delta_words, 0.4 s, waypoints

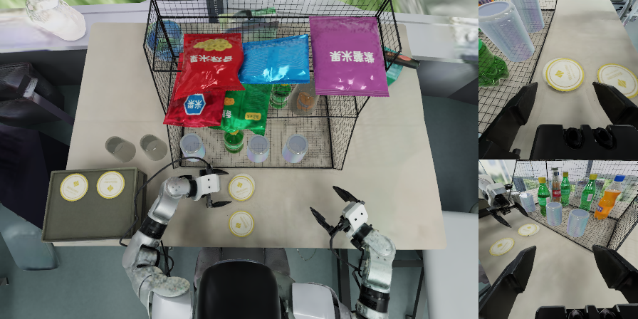R 224 727 84, -61 34 72, 77 1 64, 82. L -45 804 130, 82 56 11, 12 1 -99, 81. Camera 843, -1 96 26, 100 1 0

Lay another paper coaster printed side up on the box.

R right 0 open 1 L right 36 down 26 away 5 tipnear 2 cw 3 tipleft 1 open 1
